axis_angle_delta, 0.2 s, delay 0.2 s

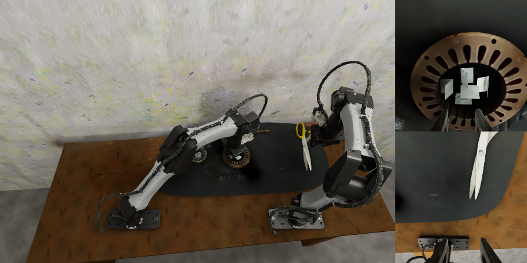R 230 -390 177, 0 1 -100, 0 -100 -1, 37. L 272 -88 37, 2 -4 -100, -84 -55 0, 31. Camera -200 49 929, 55 1 -84, 0 -100 -2

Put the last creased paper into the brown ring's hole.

right position: 0.0 0.0 0.0; rotation: 0.48 0.48 0.73 0.1; gripper: 3.8
left position: 0.3 12.3 5.4; rotation: -0.01 -0.01 1.00 17.1; gripper: 3.9
